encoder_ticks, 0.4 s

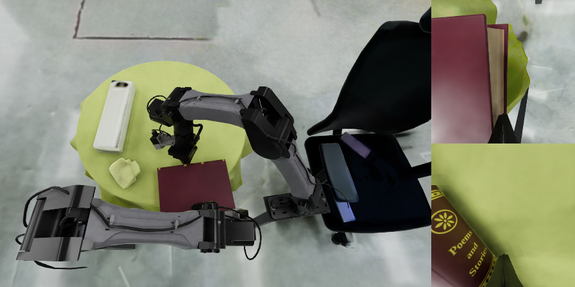R joints 54 131 104 -74 -17 -9, 184 -2 18, -37 2 -93, 82 -47 -33, 0. L joints -98 119 88 -59 -19 -10, 1 -41 34, 32 -4 -94, -95 -3 -32, 0. Camera -87 1 719, 42 -15 -90, -15 -98 9
2663,3541,3226,1208,1849,1942,0,930,3398,3049,1377,1837,1937,0

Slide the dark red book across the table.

2643,3539,3246,1157,1847,1946,0,978,3352,2985,1381,1772,1933,0
